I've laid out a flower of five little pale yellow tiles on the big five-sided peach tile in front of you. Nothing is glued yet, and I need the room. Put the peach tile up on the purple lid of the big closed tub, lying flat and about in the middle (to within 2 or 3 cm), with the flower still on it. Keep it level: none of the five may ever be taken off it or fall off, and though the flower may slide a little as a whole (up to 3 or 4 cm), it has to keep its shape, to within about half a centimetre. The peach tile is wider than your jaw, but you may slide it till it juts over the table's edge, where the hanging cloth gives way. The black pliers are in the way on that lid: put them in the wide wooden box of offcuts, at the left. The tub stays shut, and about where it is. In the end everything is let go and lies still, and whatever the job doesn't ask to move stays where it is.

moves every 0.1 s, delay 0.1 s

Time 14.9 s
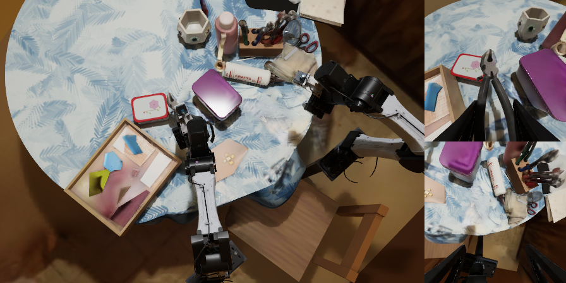C579 R572780343469589534540479589091 L472807331469565569593505537056

R499507485512489497500 L493501489503525498490
R500507486512489498500 L490500486503525498490
R500506488513489499500 L490500485503527498490
R499506489512490499500 L495502486503526498490
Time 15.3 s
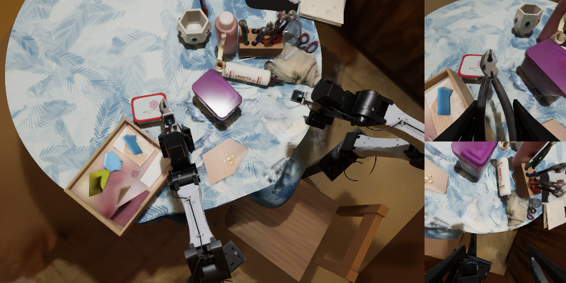C579 R572785335468587538524469592091 L463807323481565574598505520056

R499506489512489500495 L493503483503527498490
R498506490513488501495 L494505480502529497490
R498506491512490501500 L499506482501528496490
R498506491513489502500 L497506479501528496490
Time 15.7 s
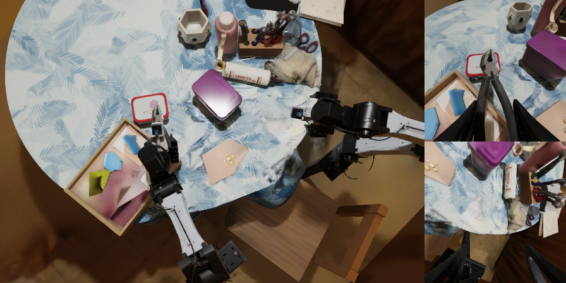C579 R573789329463584540509460591087 L453807315493565576600506505056

R496506492514488503500 L497504479501530496490
R496506493512489503500 L499501485503529495490
R495504493512489504500 L494504483502528495490
R493503492513488505500 L495511479501530493490
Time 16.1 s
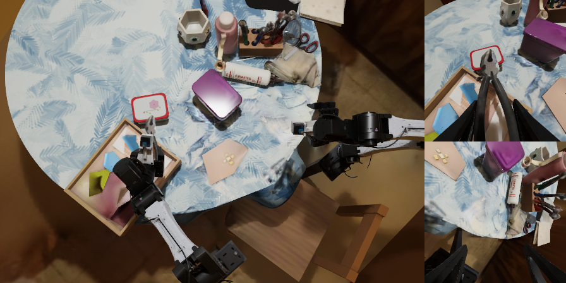C579 R573792325458580542498452588087 L447806308503565576599509489056

R493504493512489504500 L499514480500528491490
R493504493512489505495 L498518477501527490490
R492503493512490506495 L500521476501526489490
R491503491512489507500 L501521476502524488490
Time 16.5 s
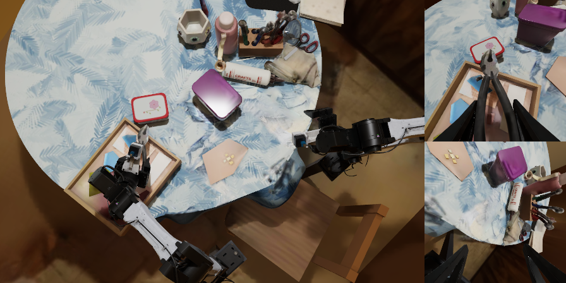C579 R572796321448574543485443581082 L437808299517568571594511468056

R490503489512488508500 L500526477503521488490
R488503488512488509500 L502530477504518487490
R489501490511490508500 L506528483504515486490
R487501487511489510500 L506531486505511486490
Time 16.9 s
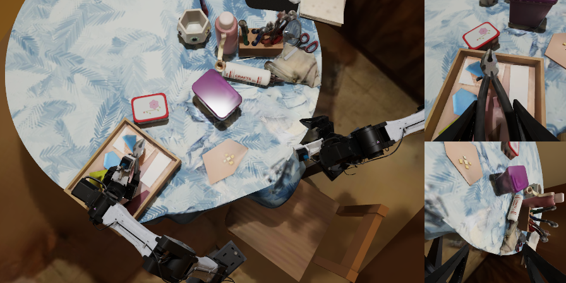C579 R570800316439568541475435571082 L429816290525571566588511455056

R486501483512487511500 L504533488506508486490
R488500486510490510500 L508526493506506486490
R487499482510489512494 L510524497506504485490
R484498478510488514494 L514521501506503485490
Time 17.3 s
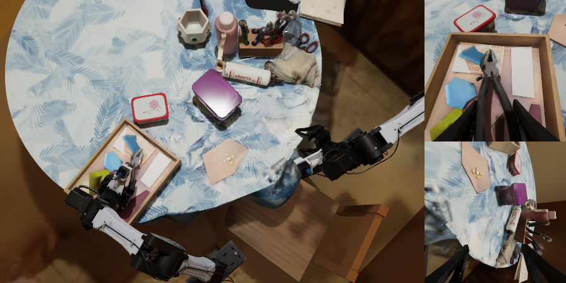C579 R567803310430560538469427561080 L426824285528571564586511450056

R483502468512485515495 L516520504506502485490
R482500464511485516500 L517523504506501484490
R485495475508491514500 L518520504505501483490
R485494474507493515500 L519517504505501483523
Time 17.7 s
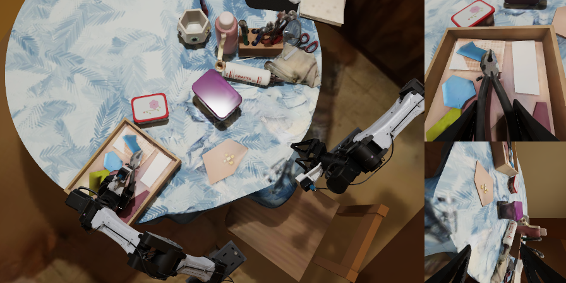C579 R564807300419551529465419546075 L425827285528571565585513449056

R486494469506492516500 L519516503504501483523
R488496468506492514500 L519515502503501483520
R488498466506493514494 L520506501502501483500
R487496464505494515494 L520496500501500483500
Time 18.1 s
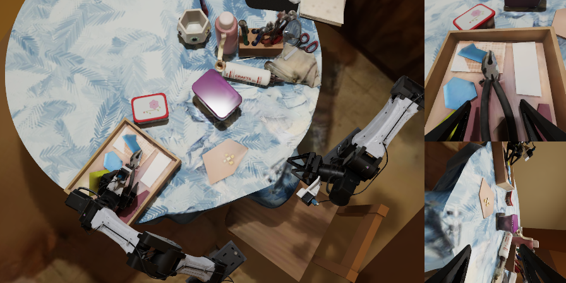C579 R561809289412541523468412534073 L425826286528569567585515449078

R489495470503496514500 L519493499501500483500
R490495473502497513500 L521481500501499483500
R491494476500499512500 L524469501501498484500
R491496473501498512500 L526459501501496484500
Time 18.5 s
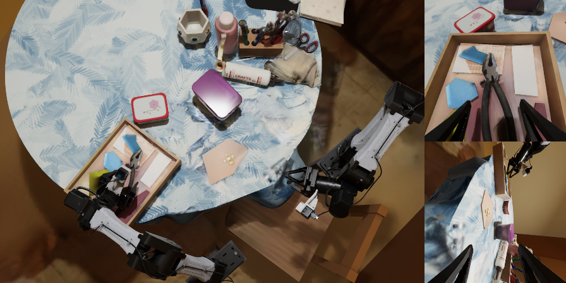C579 R559812281408534519472408526069 L425823285529569566585513449078

R494496481501499510500 L524466502501497485500
R494498482501500510495 L534474508499492484500
R493500479501501510495 L544485514497486483500
R493503479501501509500 L546492515496486482500
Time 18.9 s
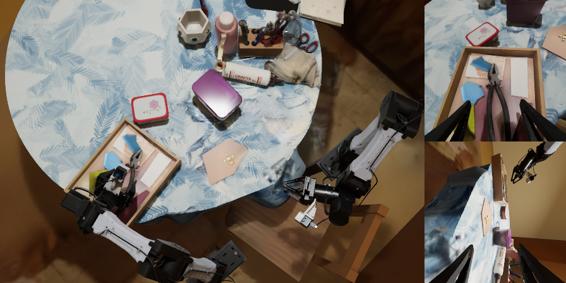C579 R556815273405527517477405520065 L430810286524569569589513455078

R493507479501501509500 L544497519495482485500
R491506478500501510500 L538505522494478486500
R493504482499501509500 L531516516493481486500
R493507484500502509500 L531516519492479487500
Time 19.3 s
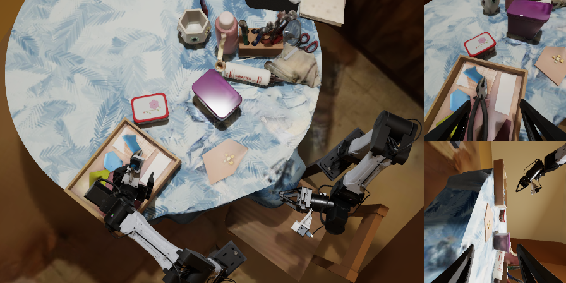C579 R554822267404523517479403512065 L444805292516570570595509469078

R493508484499503510500 L531515521492477488500
R495508488499503508500 L527518514492480488500
R495511489499503508494 L531516516493480489500
R493510489498503509494 L530518517492478490500
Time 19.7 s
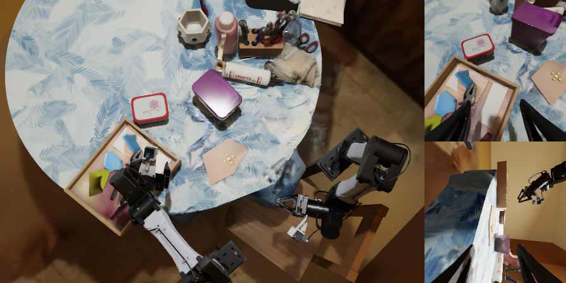C579 R553829264404519519483402508063 L452804298505572570599507486078

R494509490498503508500 L527522513491480490500
R495511493498504507500 L532523515491480491500
R494510495496505508500 L531525515490478491500
R495511496497505507500 L528527511490479492500
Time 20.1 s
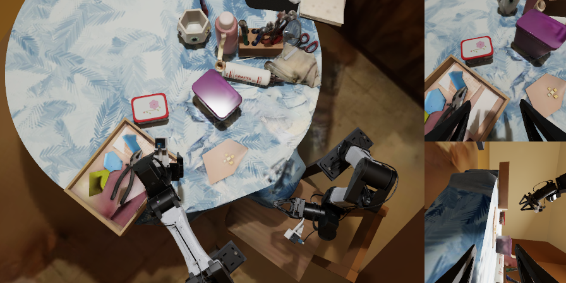C579 R551836262403515520485401504059 L460805303496574567600505501078

R497512501499504506500 L531530513490480492500
R498506502498504506500 L531533512490479493500
R498504502497504506500 L531536512489479493500
R498500501497504505500 L533542513488480493500
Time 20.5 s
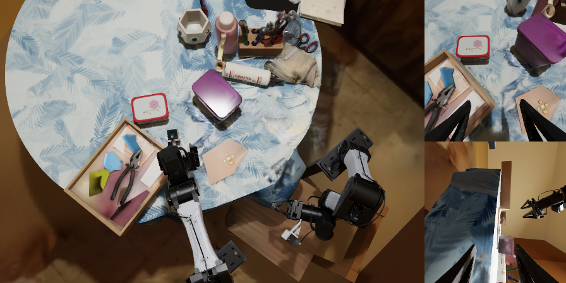C579 R551843261403512522488401501059 L473806310486576563598503519078

R499496501496503505500 L532548514488480494500
R499494501496503504500 L531547515488479495500
R500495502497503503500 L522538511491483496500
R500496503499503502500 L520535510491484496495
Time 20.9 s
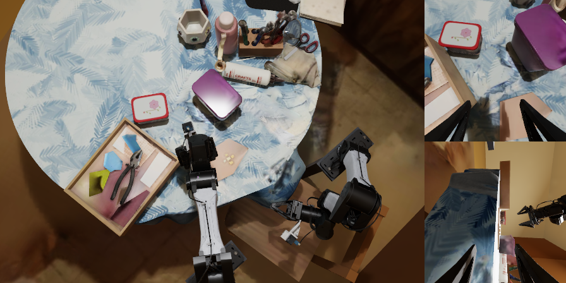C579 R550843261403511522490401503059 L484814316479580556595502533078

R500497503499503502500 L519536507491486497495
R500497503499503502500 L520539508490487497500
R500497503499503502500 L522541504489490497500
R500497503499503502500 L518540500488491497500
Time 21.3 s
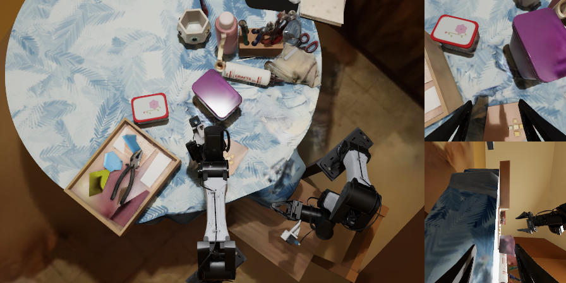C579 R550843261403511522490401503059 L490817321474581553590500543073

R500497503499503502500 L512535496489493498500
R500497502499502502500 L509534495489494498500
R500498502 L509534494489495498500
L510535495488496499500
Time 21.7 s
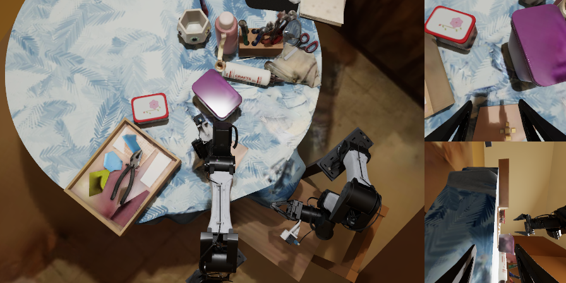C579 R550842261403510524491400504059 L492818322472581551587499549073

L512536495488496499500
L511536494488496499500
L510536493488496499500
L508534492488497499500
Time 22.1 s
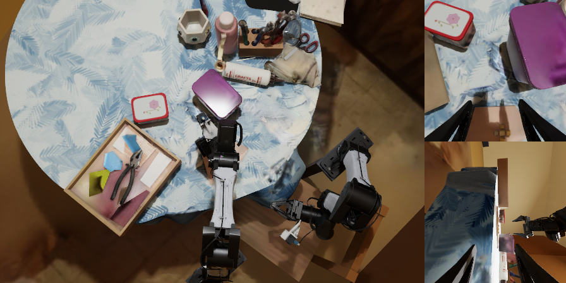C579 R550842261403509524492400505059 L494820324471582550586500552073

L506532491488498499500
L505531490489499499500
L504531490489500499500
L504532490489500499500
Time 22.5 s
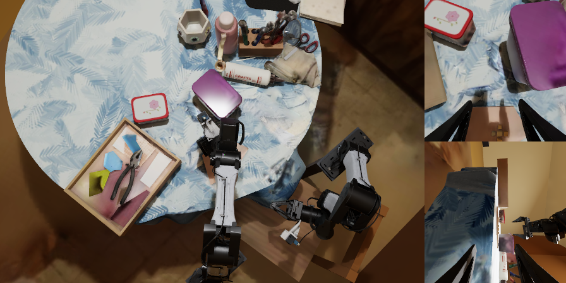C579 R550842261403509524492400505059 L495820324470582549585499553073

L504532490488500499500
L504531490489500499500
L504531490489500499500
L504531490489500499500
L504532490488500499500
L504531490489500499500
L504529491490501499500
L504523492491501499500
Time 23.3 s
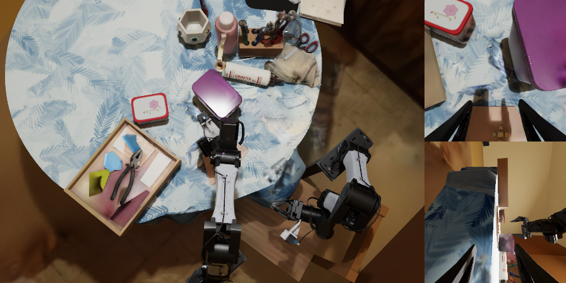C579 R550842262403509524492400505059 L495823324470583546584501553073

L504522492492501499500
L504522492492501499500
L504522492492501499500
L504522492492501499500
L504521493492501499500
L504520493493501499500
L504514494495501499500
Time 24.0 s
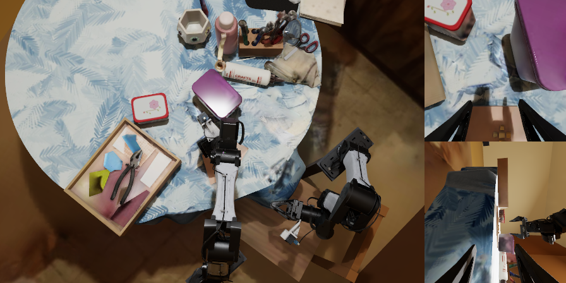C579 R550842262403509524492400505059 L495826322470585543585503553073

L504508496497501499500
L504507497497501499500
L503507497497500499500
L503507497497500499500
L503507497
L503507497
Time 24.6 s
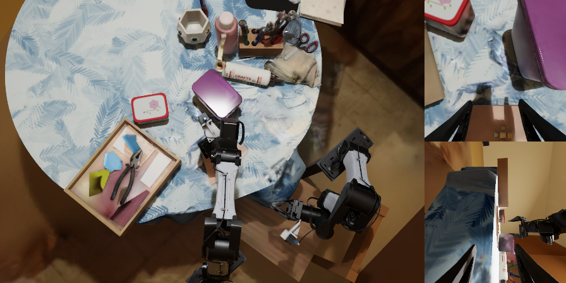C579 R550842262403509524492400505059 L495827322470585542585504553073

L503507498
L503507498
L502507498
L502507498
L502507498
L502507498
L502507498
L502506498
L502503499
L502501500
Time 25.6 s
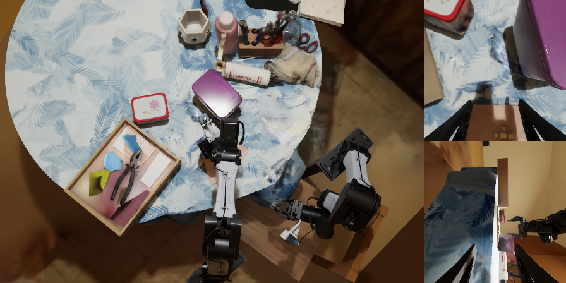C579 R550842262403509524492400505059 L495829321470586540585505553073

L502499500
L502499501
L502499501
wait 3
L500507501
L499515500
L499526499
L498536497
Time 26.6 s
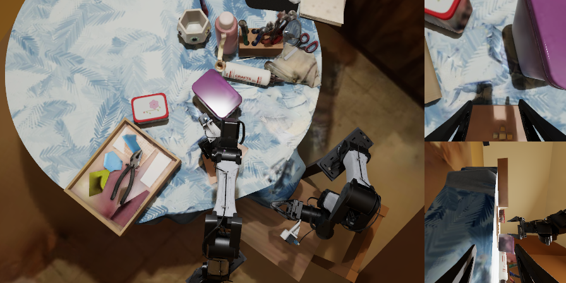C579 R550842262403509524492400504059 L496831322470586541585504553073

L498535497
L498528499
L498519502
L499515502503501499500
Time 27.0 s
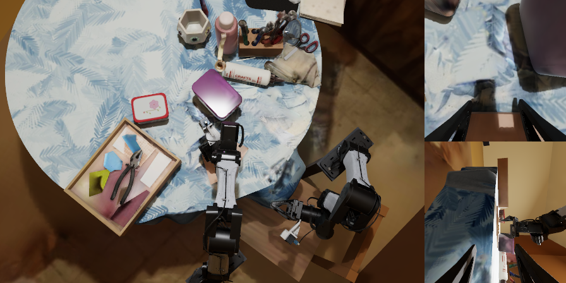C579 R550842262403509524492400504059 L496840321470587539585505553073

L499517500
L499519498
L500517495
L501515491
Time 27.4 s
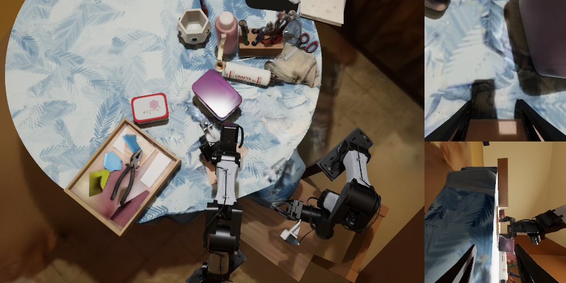C579 R550842262403509524492400504059 L496843322471586542585503553073

L503514484
L505515478
L505515473496498499500
L505515470495496499500
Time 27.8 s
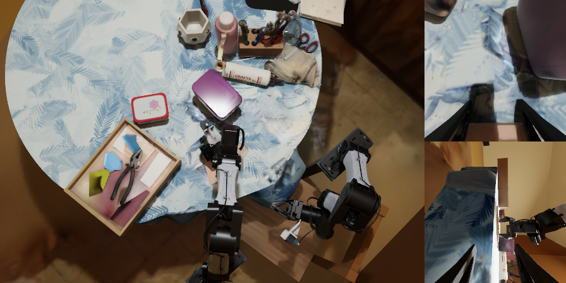C579 R550842262403509524492400504059 L496843322469583546585502553073

L506514464494492498500
L505514460493489498500
L505513456492486497500
L504513454492484497500
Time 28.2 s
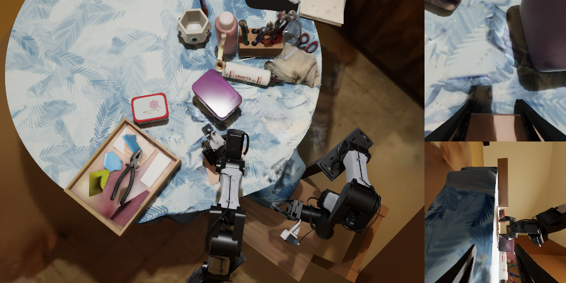C579 R550842262403509524492400504059 L498842318466582546580500560073

L504514452491482498500
L504514451491482498500
L505514451491481498500
L505514450491481498500
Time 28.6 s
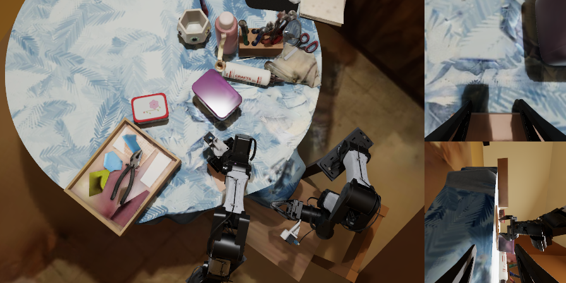C579 R550842262403509524492400504059 L501842312461583540570499571073

L506514450491481498500
L506513451491481498500
L507513451491481498500
L509514452491481497500
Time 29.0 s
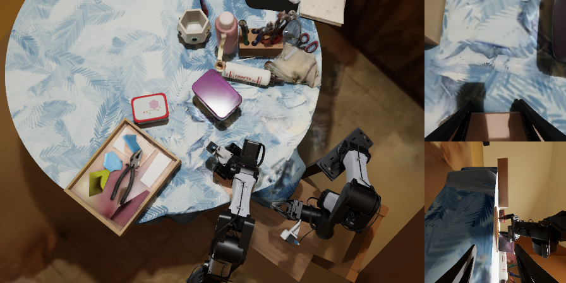C579 R550842262403509524492400504059 L504842305455582534558498582073

L511514452491480497500
L511514453491480497500
L512514456491480497500
L513514459491480497500
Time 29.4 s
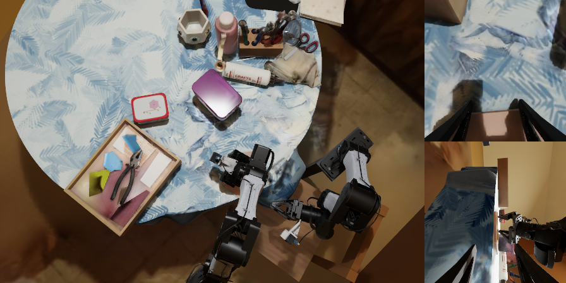C579 R550842262403509524492400504059 L508842297451583527544497590073

L513514460491479497500
L515514460492479497500
L515514462492480497500
L515514463492481497500
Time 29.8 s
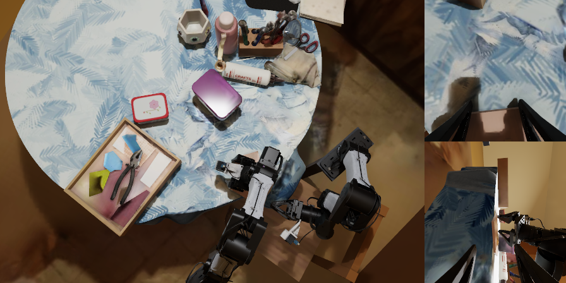C579 R550842262403509524492400504059 L513842292448584518529497596073

L512514467492483497500
L509514470492486496500
L506514474492489496500
L503514477492492497500
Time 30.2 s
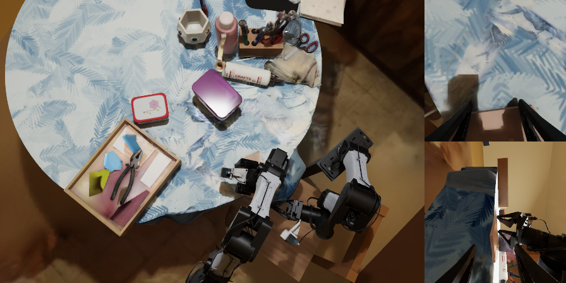C579 R550842262403509524492400504059 L515842289447584512518497598073

L497501483492495497500
L491489487492496497500
L485468487492497497500
L478448486494498499500
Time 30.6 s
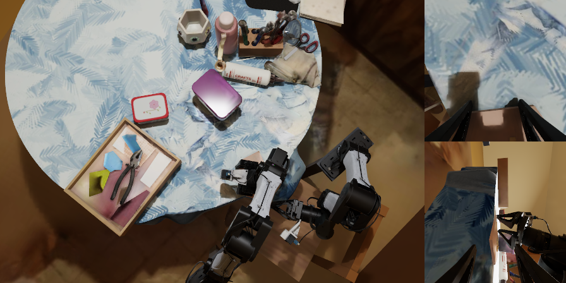C579 R550842262403509524492400504059 L516842287449586508514499599073

L472431484495500501500
L470423481495502502500
L463428474494507503500
L457435468492511504500
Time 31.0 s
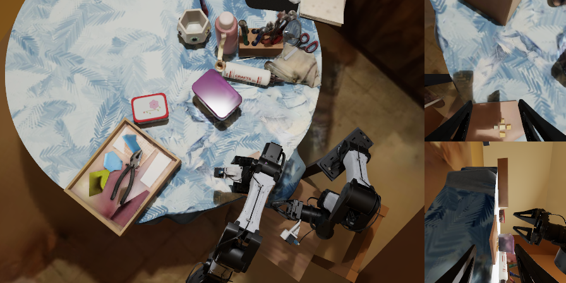C579 R550842262403509524492400504059 L510821288453588510513495599073

L449446461491518505500
L446455460492523505500
L448467460492525506500
L453474464492526506500
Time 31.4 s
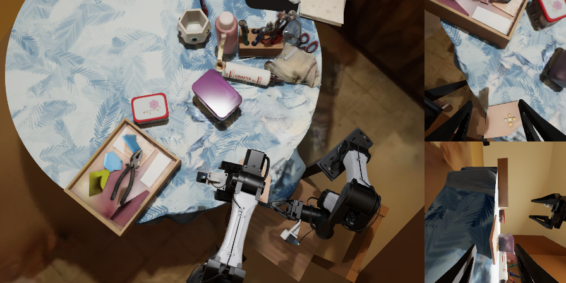C579 R550842262403509524492400504059 L498806281455588516524495597073

L465483474493524506500
L468486478493524505500
L468487478494524504500
L471488480495522503500
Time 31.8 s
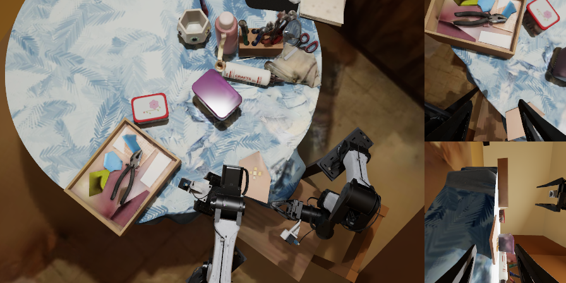C579 R550842262403509524492400504059 L484798272456587523544499590073

L472485480497522502500
L472484481497523502500
L471486481496523501500
L466480479497525501500
